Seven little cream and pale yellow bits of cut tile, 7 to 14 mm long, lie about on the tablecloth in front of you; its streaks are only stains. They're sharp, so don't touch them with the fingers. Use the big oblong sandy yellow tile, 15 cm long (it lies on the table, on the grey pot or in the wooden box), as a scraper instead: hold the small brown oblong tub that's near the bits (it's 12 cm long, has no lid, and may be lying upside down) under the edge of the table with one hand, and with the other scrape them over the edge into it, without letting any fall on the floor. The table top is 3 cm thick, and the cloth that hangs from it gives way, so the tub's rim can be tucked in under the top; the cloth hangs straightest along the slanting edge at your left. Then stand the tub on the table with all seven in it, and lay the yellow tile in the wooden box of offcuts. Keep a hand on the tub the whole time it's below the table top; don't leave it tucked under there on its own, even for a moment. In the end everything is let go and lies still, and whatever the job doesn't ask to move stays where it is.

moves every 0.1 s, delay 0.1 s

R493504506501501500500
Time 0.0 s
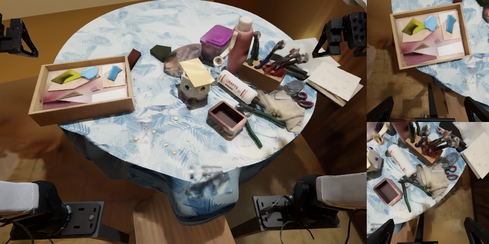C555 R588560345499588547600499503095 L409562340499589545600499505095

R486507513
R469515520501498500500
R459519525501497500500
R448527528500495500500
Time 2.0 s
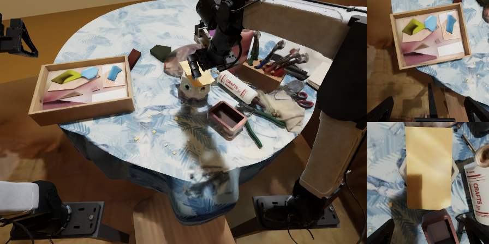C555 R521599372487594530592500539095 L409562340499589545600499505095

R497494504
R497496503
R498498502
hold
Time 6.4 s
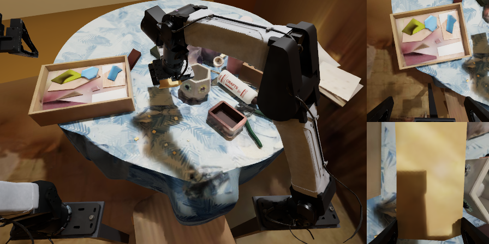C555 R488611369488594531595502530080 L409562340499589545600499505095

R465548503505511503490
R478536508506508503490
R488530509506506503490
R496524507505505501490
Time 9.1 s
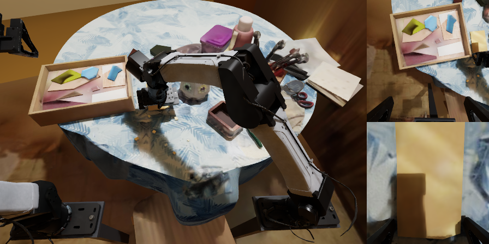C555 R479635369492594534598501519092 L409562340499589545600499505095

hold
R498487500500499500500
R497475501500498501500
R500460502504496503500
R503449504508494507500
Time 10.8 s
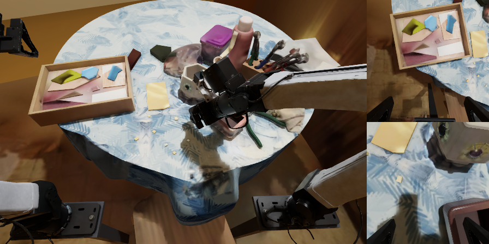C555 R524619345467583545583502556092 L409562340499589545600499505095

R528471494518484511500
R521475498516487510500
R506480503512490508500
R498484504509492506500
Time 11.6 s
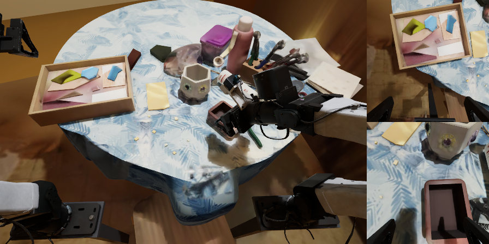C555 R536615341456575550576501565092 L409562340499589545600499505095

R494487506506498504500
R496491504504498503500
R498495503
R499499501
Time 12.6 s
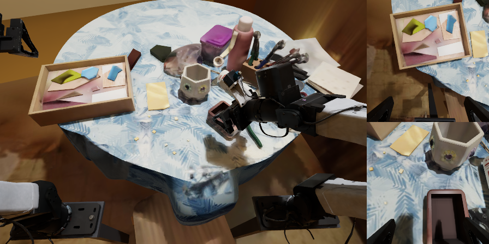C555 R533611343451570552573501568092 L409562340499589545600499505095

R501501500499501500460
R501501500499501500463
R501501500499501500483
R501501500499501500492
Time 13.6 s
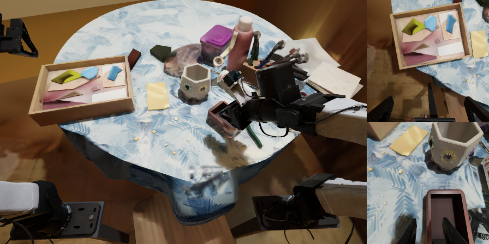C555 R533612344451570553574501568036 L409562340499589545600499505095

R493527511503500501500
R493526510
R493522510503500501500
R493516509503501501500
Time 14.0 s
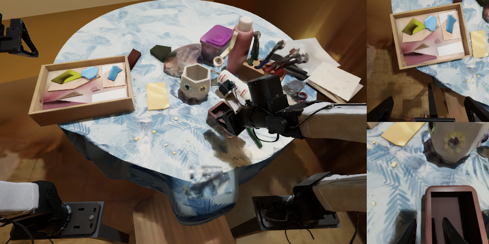C555 R533623344452572551574502567036 L409562340499589545600499505095

R494514507503501501500
R495508505
R496503503
R496498504503500501500
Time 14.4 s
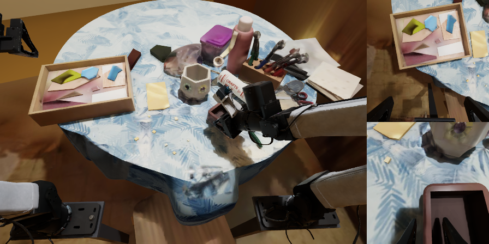C555 R532628346452572551575502567036 L409562340499589545600499505095

R497498502
R498500501
R498500501
R498501500
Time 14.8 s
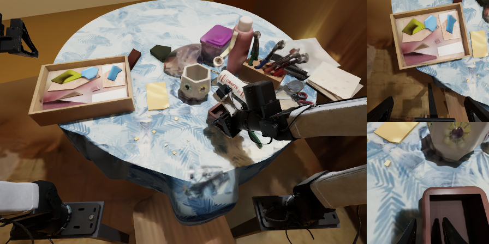C555 R532627346452570552575501567036 L409562340499589545600499505095

hold
hold
hold
hold
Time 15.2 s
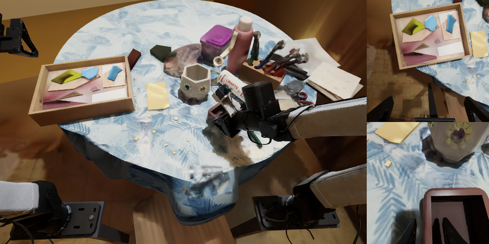C555 R531627346452570553574501567036 L409562340499589545600499505095

hold
R500500500500500500464
R500500500500500500464
R500500500500500500486
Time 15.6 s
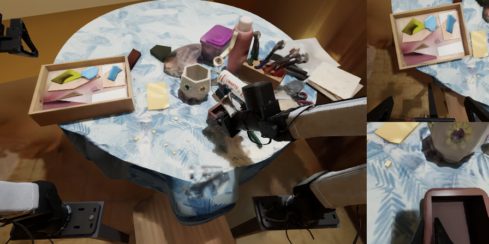C555 R531627347452570553575501567012 L409562340499589545600499505095

R500501499500499500492
R500501499500499500491
R500500499500499500491
R503495495498501498491 L504504511499496499500
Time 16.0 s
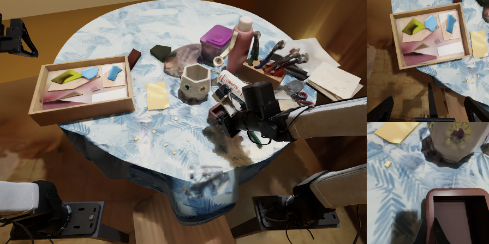C555 R531627347452570553575501567009 L409562340499589545600499505095

R505490491496503497491 L508508522498493498500
R488478486497500498491 L521516538496492497500
R471467486500498500491 L530519550496491498500
R448470479502493502491 L544523552497492499500
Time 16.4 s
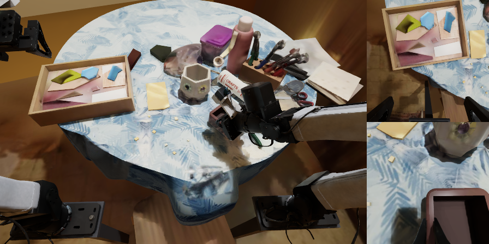C555 R530626342453573550574501568009 L415566346501592539600496507095

R437478474502491502491 L551526550498491500500
R435488464501490501491 L555530545498491501500
R437493461501491501491 L555531544499491501500
R442492457502493502491 L553534544498491501500
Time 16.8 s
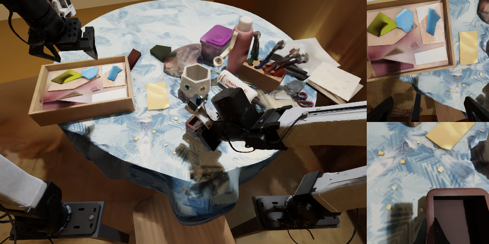C555 R509623329445574540560502580009 L434578360501595530600497508095

R443490455503493503491 L552536544498491501500
R445487452504493505491 L550537547498491501500
R447485449504494507491 L549539549498492501500
R450483444504494509491 L546543547498492501500
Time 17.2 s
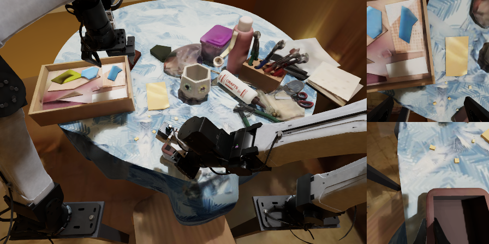C555 R493626308442576530547501589009 L453592373500597524599498511095

R452482440503494511491 L544549542497493501500
R456487439502493513491 L539551531496494501500
R458491440502493515491 L536551523496495502500
R469511460501497513491 L527542512497496502500
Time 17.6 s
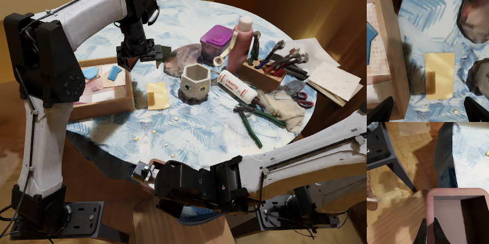C555 R481627285435573521532501595009 L469609387499598520599498515095

R479529477500500511491 L520532507497497502500
R491543495501502507491 L510517503499497502500
R500551503502501504491 L504506504501497502500
R501533516502501504491 L499502500500498502500
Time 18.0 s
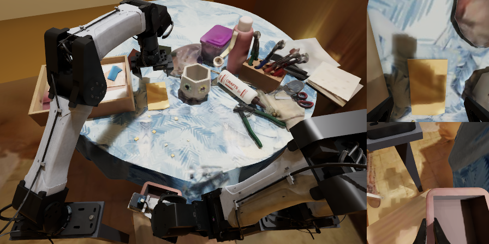C555 R480643275434573518527501596009 L475619390499599517599498516095

R499514526502501506491
R496494533501502509491
R496488536502503508491 L499502500
R496490522502500506491 L498502499
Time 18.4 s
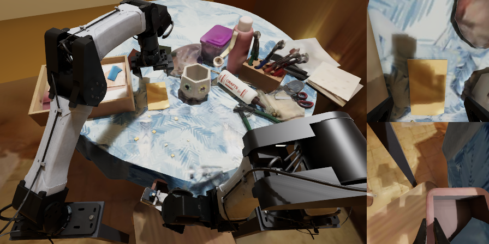C555 R484652283436574521531500595009 L475618390499598517599498517095

R493491510502498505491 L499503498
R491490502501497504491 L499504498
R491491500501498504491 L499503498
R493492500501498503491
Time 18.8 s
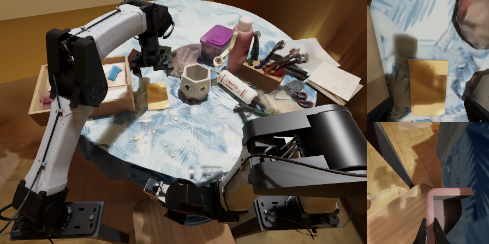C555 R485652287435573521532501595009 L475619390497599517598500518095

R493492501501499503491
R493492502501499503491
R493492501501499503491
R494493501501500503491
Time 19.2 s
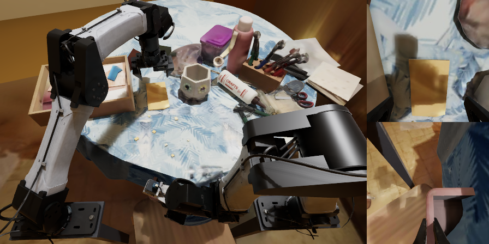C555 R484652287434572521530500595010 L475619390497599517598500518095

R494494501
R495494501
R496495501
R497496501
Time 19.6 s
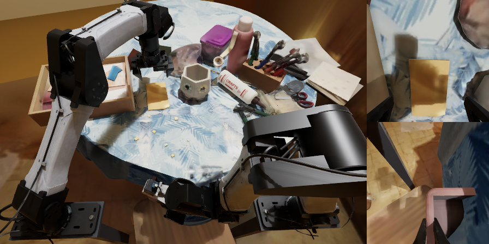C555 R484651287433571521530500595009 L475619390497599517598500518095

R498498501
hold
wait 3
R501500502 L501508504502500499500
R502500504 L503516509503500499500
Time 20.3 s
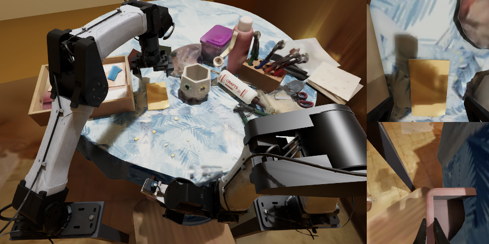C555 R483650287432570521530501595009 L475620390497599517598500518095

R502500503 L502525509503500499500
R502500503 L503526511504500498500
R502500502 L501529509
R502500501 L501526509502500499500
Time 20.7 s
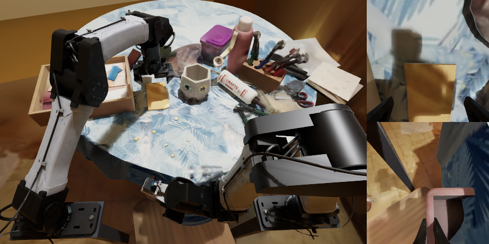C555 R483650287432570521531501595009 L475629389496599515598501518095

L501519510
R502500501 L501518508
R502501501 L499518504
R502501501 L498515503
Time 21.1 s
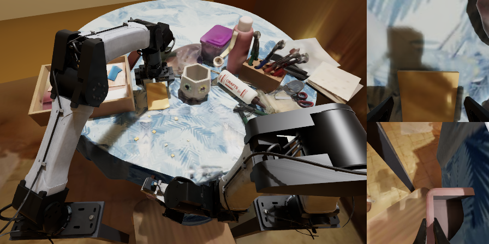C555 R483650287432570522531501595009 L475634390497599517598500518095

R502502500 L499509504
R502502499 L499508504
R502502499 L499508503
R502502499 L498509502
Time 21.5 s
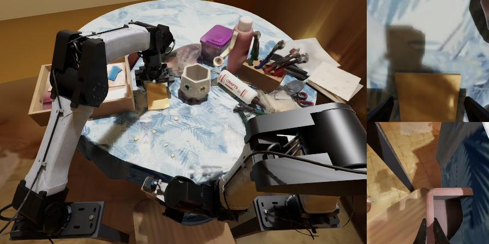C555 R483650288432570522531501595009 L475634391497598518598500518095

R502502499 L499508501
R502502499 L499508500
L500505500
L500503500
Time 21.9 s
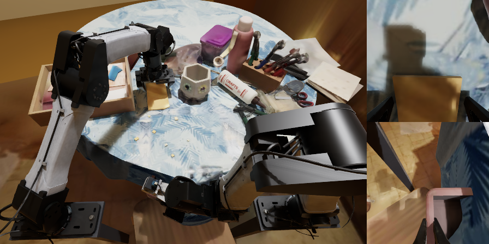C555 R483650288432570522531500595009 L476635391497598518598500518095

L500503500
L500503500
L500503500
L500503500
L500503500
L500503500
L500503500
L500503500
L500503500
L500503500499500501460
L500503500499500500460
L502502500499500499460
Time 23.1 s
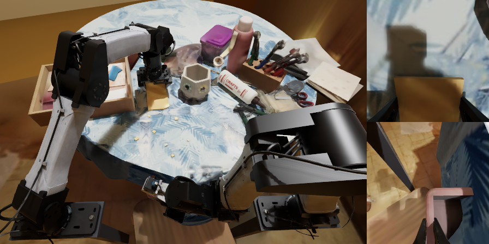C555 R483650287432570521531501595009 L475635391495598518598501517080

L502502499499500499460
L502502499499500499460
L499490492497500500490
L497479485494500502490
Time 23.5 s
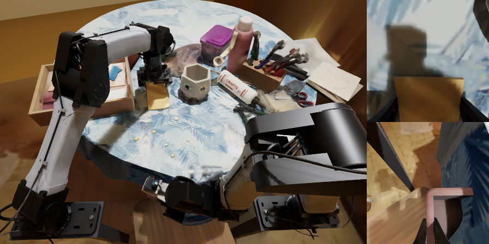C555 R483650287432570521531501595009 L475635391495598518598501517080

L502457489498501500490
L508435495503503498490
L522418492511509496490
L536410485517514495490
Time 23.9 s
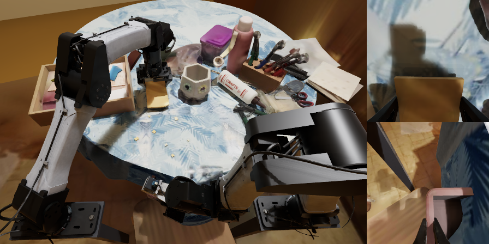C555 R483650287432570521531501595009 L476630391496599515599502516080

L553408470521521494490
L566404468526525492490
L572413468531527490490
L573426470533527489490
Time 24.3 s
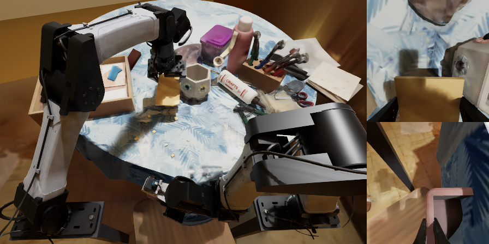C555 R483650287432570521531501595009 L491614380504596527600498495080

L573453469531527488490
L577470469530528486490
L562487472526523488490
L550491480523518489490
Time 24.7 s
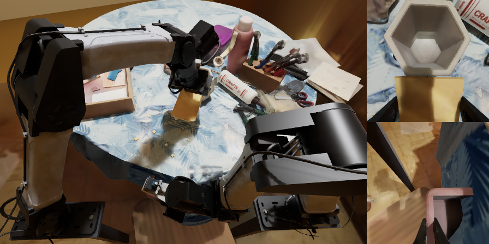C555 R483650287432570521531501595009 L514616360521590539591497460080

L539482490521513489490
L533473497519509489490
L523463506517504489490
L517458508514502490490
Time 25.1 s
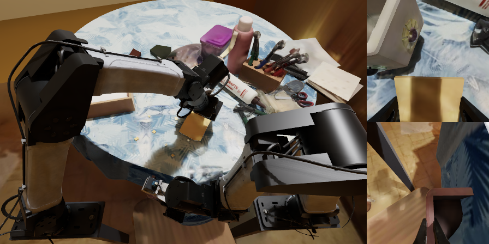C555 R483650287432570521531501595009 L521624354527586542586499449080

L511457510512500491490
L507458509510499492490
L506460508509499493490
L505460507509499493490
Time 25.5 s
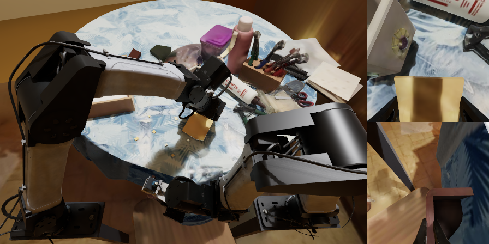C555 R483650287432570521531501595009 L523623355530584545585499447080

L505462506508499493490
L505467504507499494490
L504478502504500496490
L502492500
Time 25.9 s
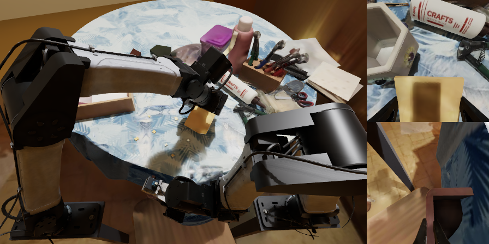C555 R483650287432570521531501595009 L524614357534579551585498448080

hold
L500503499
L500503499
L500503499
L500503499
L500503499
L500502499
L500502499
L500502499
L500502500
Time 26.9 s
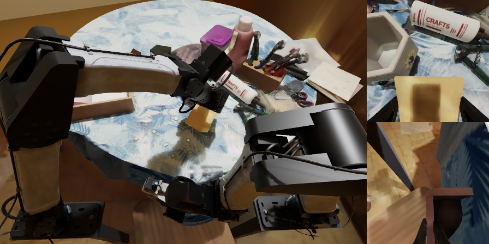C555 R483650287432570521531501595009 L524613357534578552585497448080

hold
hold
hold
hold
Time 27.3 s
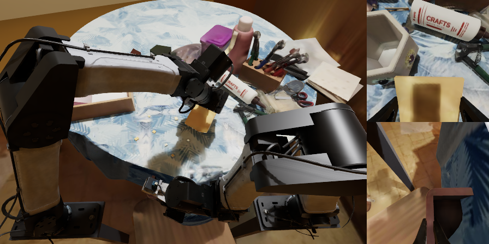C555 R483650287432570521531501595009 L524613356534579552585498447080

L505496501504501496490
L508491502508503493490
L507490497511504491490
L504487491512505490490
L502485488513505490490
L503483490513504489490
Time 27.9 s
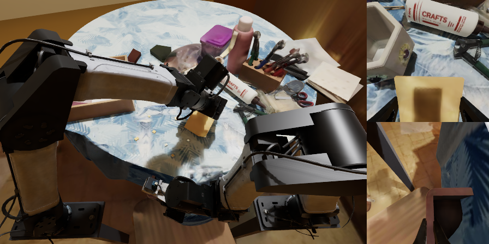C555 R483650287432570521531501595009 L524617354538575553583498444080

L503491496511503490490
L502501500508501493490
L500506503506499495490
L499508503504498496490
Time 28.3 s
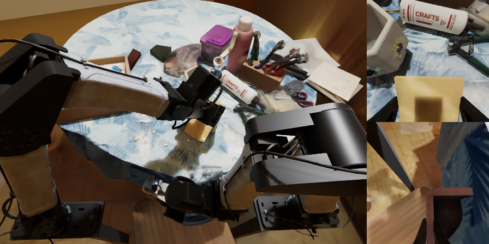C555 R483650287432570521531501595009 L524618351544570556580497440080

L493509498502496498490
L487510493500494500490
L479512486499492501490
L471514478496491502490
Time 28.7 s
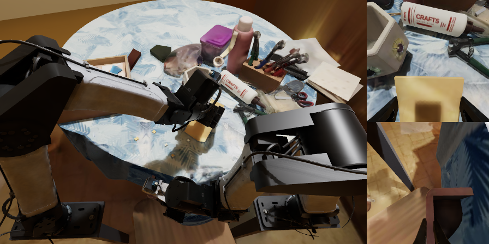C555 R483650287432570521531501595009 L524618350545567559581497441080

L465517471494489504490
L464515470493488505490
L462514469493487505490
L461513469493487505490
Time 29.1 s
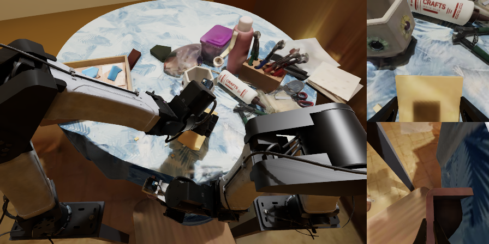C555 R483650287432570521531501595009 L517621343540570559585497447080

L461511470494486504490
L462509471494486504490
L465508471495487503490
L466507472496488503490
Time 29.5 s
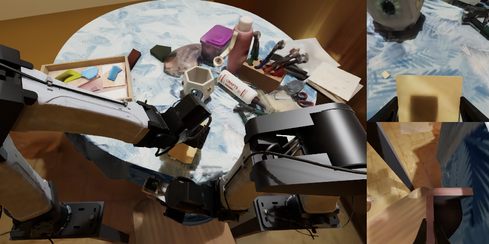C555 R483650287432570521531501595009 L509624333532575557589497454080

L471505475497489503490
L474504479498491503490
L477503483499492502490
L477503484499493502490
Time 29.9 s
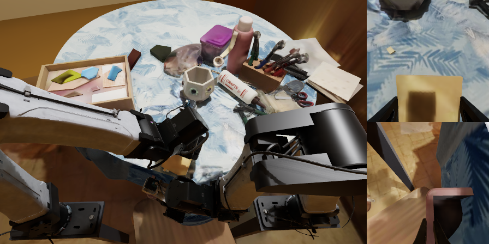C555 R483650287432570521531501595009 L504625325528578556591497459080

L476503483500495503490
L476503481500497504490
L481494492501498505490
L486487499500499505490
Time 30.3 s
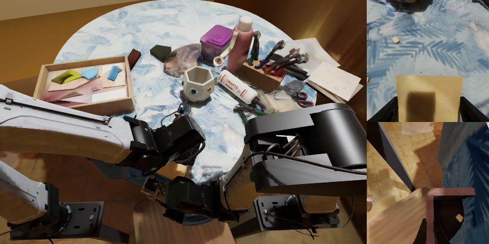C555 R483650287431570520530501595009 L501624321526578557592497461080

R497502504 L494471514502497502490
R493503506500500498491 L501455527505495498490
R487501508 L498450545512488495490
R481497507501500500491 L490454556517481495490
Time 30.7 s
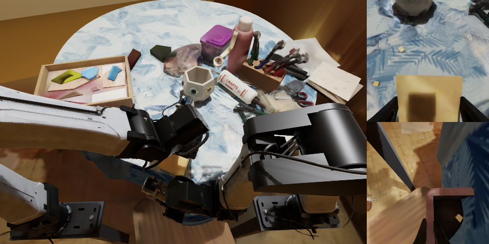C555 R482651288433571521531501595009 L503616325525576559593498463080

R483496502 L478469562521474497490
R490498499 L473477566523470498490
R496500498 L473483568523469498490
R497500498 L474483568524469497490
